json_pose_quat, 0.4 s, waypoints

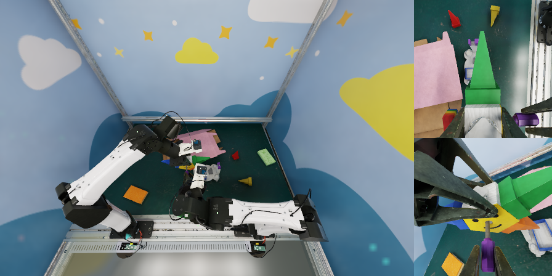R 176 18 260, 89 35 -31, 16 -86 -49, 15. L 240 16 287, 11 -53 -84, -99 -12 -5, 38. Camera -52 -56 800, 63 -2 -78, -1 -100 2
{"right": {"position": [0.176, 0.018, 0.260], "rotation": [0.259, -0.806, 0.069, -0.527], "gripper": 0.015}, "left": {"position": [0.240, 0.016, 0.287], "rotation": [0.166, 0.714, -0.642, 0.225], "gripper": 0.038}}

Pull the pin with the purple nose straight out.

{"right": {"position": [0.140, 0.008, 0.261], "rotation": [0.264, -0.804, 0.078, -0.528], "gripper": 0.009}, "left": {"position": [0.242, 0.012, 0.293], "rotation": [0.169, 0.708, -0.644, 0.238], "gripper": 0.000}}
